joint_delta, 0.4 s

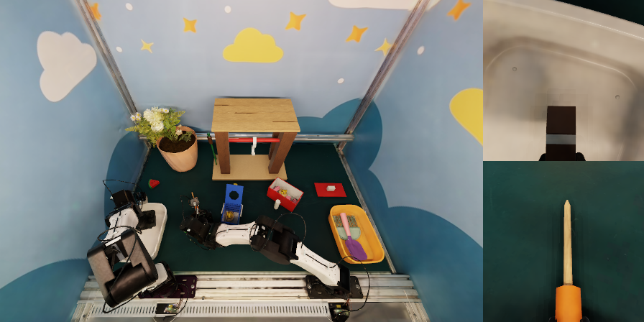R joints 73 147 104 2 39 31, 296 240 15, 78 33 -52, 38 -92 -2, 15. L joints 35 77 39 -34 6 19, 231 439 52, 30 9 -95, 23 -97 -2, 16. Camera -105 57 884, 64 -2 -77, 0 -100 2

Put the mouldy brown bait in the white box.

R496505500514525496485 L503514474545512505484
